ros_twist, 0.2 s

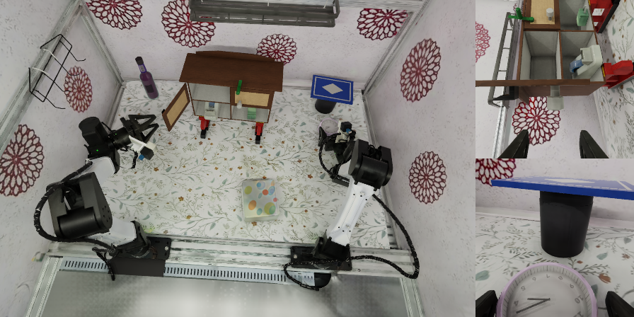R 509 -390 38, 98 19 -10, 19 -98 1, 93. L 373 281 214, 65 -76 -7, -4 6 -100, 45. Camera -122 -21 935, 46 1 -89, 5 -100 1

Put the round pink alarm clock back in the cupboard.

right_twist: {linear: {x: 0.018, y: 0.006, z: -0.008}, angular: {x: 0.00, y: 0.00, z: 0.00}}
right_gripper: {position: 0.093}
left_twist: {linear: {x: 0.000, y: 0.000, z: 0.000}, angular: {x: 0.00, y: 0.00, z: 0.00}}
left_gripper: {position: 0.046}
